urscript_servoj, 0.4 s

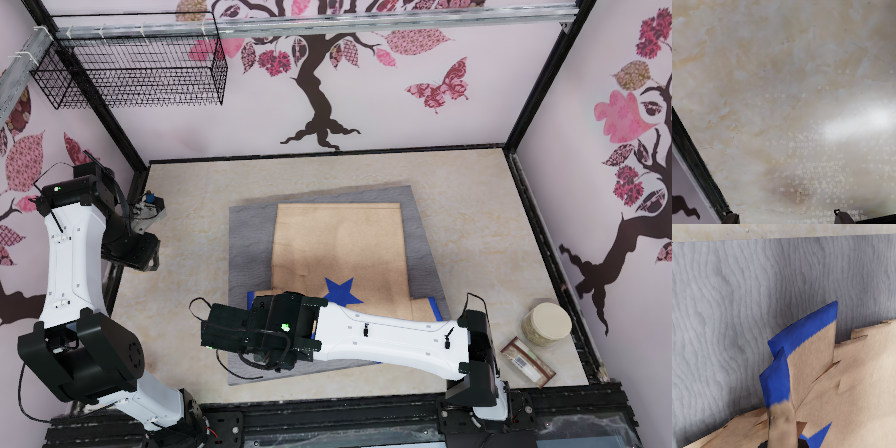R joints 80 114 118 -75 26 -16, 154 115 229, 49 19 -85, 87 -4 50, 12. L joints 16 97 98 -87 0 36, 302 385 206, 8 2 -100, -35 -94 -4, 44. Camera -97 3 922, 54 -2 -84, -6 -100 -1
servoj([1.3932, 1.9925, 2.0553, -1.3120, 0.4524, -0.2799]) # right
rq_move(223) # right
servoj([0.2781, 1.6981, 1.7133, -1.5117, -0.0005, 0.6349]) # left
rq_move(133) # left

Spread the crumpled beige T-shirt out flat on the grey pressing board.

servoj([1.4002, 2.0211, 1.9156, -1.1315, 0.3059, -0.2106]) # right
rq_move(255) # right
rq_move(132) # left
